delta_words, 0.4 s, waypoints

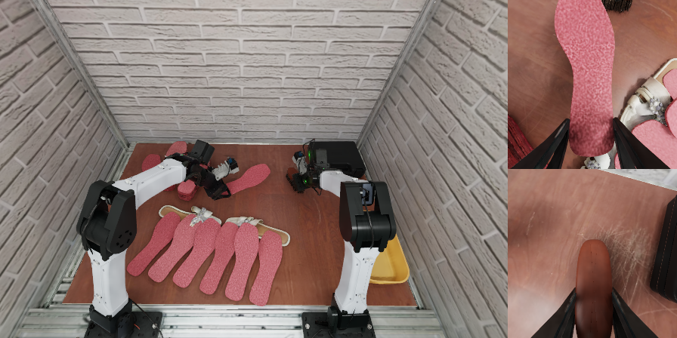R 195 764 559, -23 81 55, 93 1 37, 43. L -106 711 475, 48 86 20, 49 -7 -87, 56. Camera 802, 1 78 63, 100 -1 0

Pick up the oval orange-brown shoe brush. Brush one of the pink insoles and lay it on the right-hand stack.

R right 1 up 12 away 3 tipaway 2 close 14 L left 37 up 23 away 7 tipaway 7 ccw 19 tipleft 2 close 11
